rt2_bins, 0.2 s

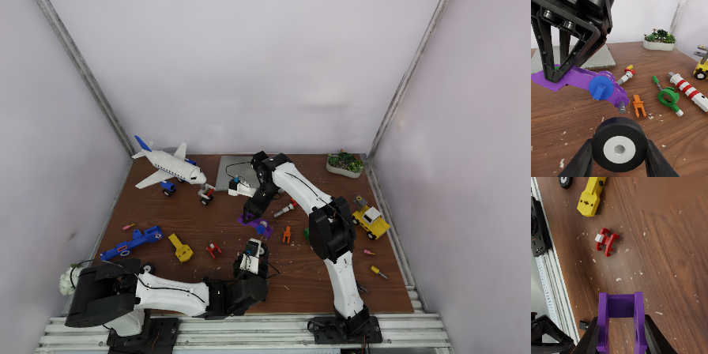R 316 -1 144, -27 51 -81, 83 -30 -47, 36. L 196 -42 132, 90 -33 -30, -33 -94 6, 47. Camera -120 -53 896, 63 -1 -78, -1 -100 1

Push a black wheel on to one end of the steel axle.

0 128 128 128 128 128 128 195 130 126 124 130 127 128 163
